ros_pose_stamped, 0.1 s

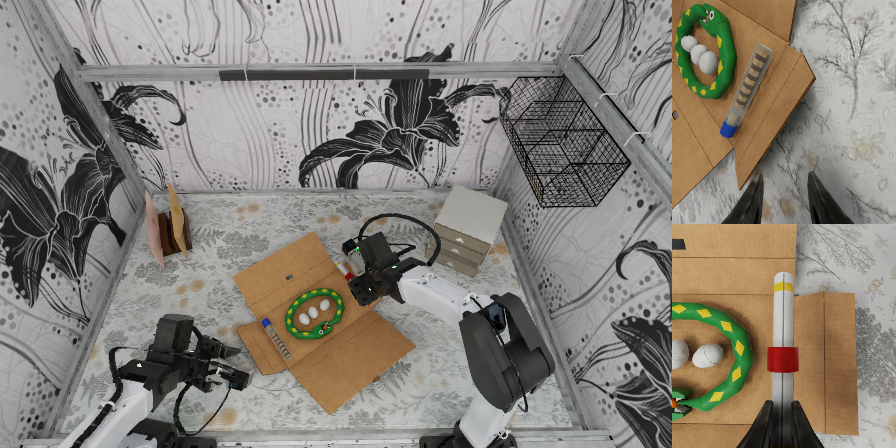R 358 -99 77, 41 29 -86, 58 -81 0, 13. L 191 195 51, 38 -52 -76, -79 24 -56, 33. Camera -117 -38 910, 63 0 -78, -1 -100 0
right_pose: {position: {x: 0.3584, y: -0.0992, z: 0.0771}, orientation: {x: -0.919, y: -0.296, z: -0.249, w: 0.080}}
right_gripper: {position: 0.0134}
left_pose: {position: {x: 0.1906, y: 0.1946, z: 0.0509}, orientation: {x: -0.512, y: 0.787, z: -0.343, w: 0.020}}
left_gripper: {position: 0.0331}

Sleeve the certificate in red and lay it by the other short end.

right_pose: {position: {x: 0.3574, y: -0.0995, z: 0.0676}, orientation: {x: -0.919, y: -0.296, z: -0.249, w: 0.080}}
right_gripper: {position: 0.0000}
left_pose: {position: {x: 0.1905, y: 0.1946, z: 0.0506}, orientation: {x: -0.512, y: 0.788, z: -0.342, w: 0.019}}
left_gripper: {position: 0.0338}
